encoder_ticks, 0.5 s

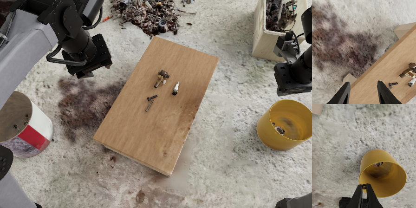R joints -5 96 91 -81 -1 -11, 316 -328 184, 6 2 -100, 11 -99 -2, 9. L joints -23 108 110 -78 1 -47, 372 153 211, 22 -9 -97, 38 -91 17, 44. Camera 2 -3 723, 46 1 -89, 0 -100 -1
1996,3145,3087,1129,2036,1928,9,1785,3272,3295,1165,2056,1518,44

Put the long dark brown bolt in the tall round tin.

1898,3054,2992,1156,2051,1980,4,1676,3324,3360,1122,2051,1415,44
